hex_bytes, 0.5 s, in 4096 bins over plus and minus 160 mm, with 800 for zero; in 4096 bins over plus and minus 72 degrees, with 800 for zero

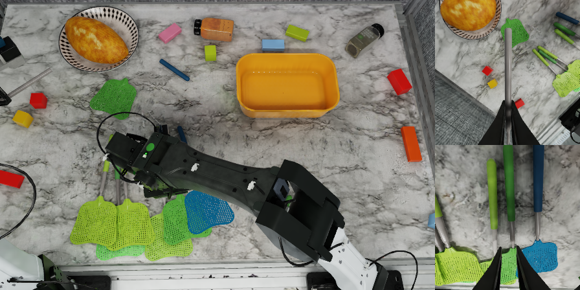R -87 811 219, 2 99 13, 98 -4 18, 21. L -412 657 349, 26 94 21, 65 -1 -76, 8. Camera 850, 2 93 36, 100 -2 0

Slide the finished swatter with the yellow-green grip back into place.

7FD80D8157FD8097FAC22800800800800800800FFF
